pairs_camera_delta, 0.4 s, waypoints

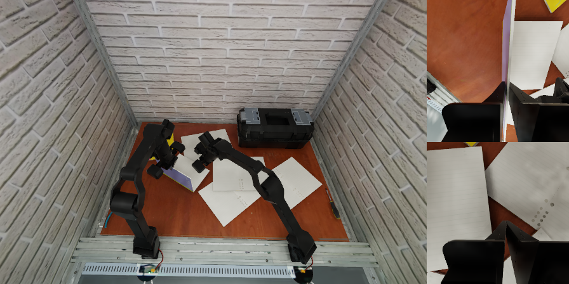R -52 101 993, -37 31 88, 65 -59 48, 0. L -194 119 833, 6 65 76, 53 -67 52, 2. Camera 890, 1 -63 -78

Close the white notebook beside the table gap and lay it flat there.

R: position x=+0 y=+0 z=-1 rotation rx=+0.8 ry=-0.4 rz=+0.1 | L: position x=-31 y=-1 z=+3 rotation rx=+0.8 ry=+6.2 rz=+8.6 grip=-1
